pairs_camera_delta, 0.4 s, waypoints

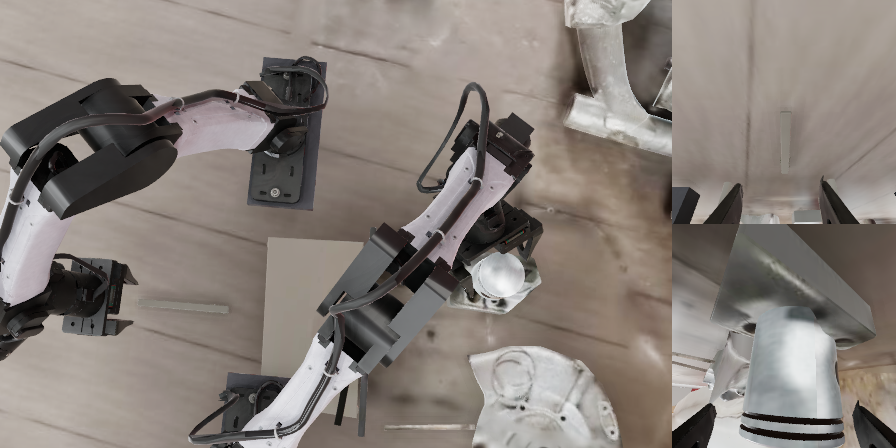R 227 67 989, 33 69 65, 84 -52 12, 91. L -299 112 999, 31 18 93, 8 -98 17, 50. Camera 1089, 0 -18 -98

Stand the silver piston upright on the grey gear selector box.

R: position x=-9 y=-34 z=-52 rotation rx=+9.2 ry=-4.3 rz=+0.8 grip=+1 | L: position x=+0 y=+0 z=+0 rotation rx=-0.1 ry=-0.1 rz=-0.1 grip=+1
